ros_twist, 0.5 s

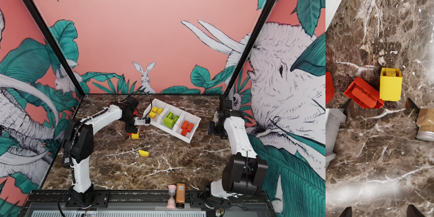R 298 -355 163, 23 -5 -97, -18 -98 1, 55. L 373 102 84, 10 -18 -98, -99 -8 -9, 52. Camera -118 -61 887, 63 -1 -77, 0 -100 1

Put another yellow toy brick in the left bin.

right_twist: {linear: {x: 0.000, y: 0.000, z: 0.000}, angular: {x: 0.00, y: 0.00, z: 0.00}}
right_gripper: {position: 0.055}
left_twist: {linear: {x: -0.002, y: 0.013, z: -0.015}, angular: {x: 0.02, y: 0.02, z: -0.04}}
left_gripper: {position: 0.052}
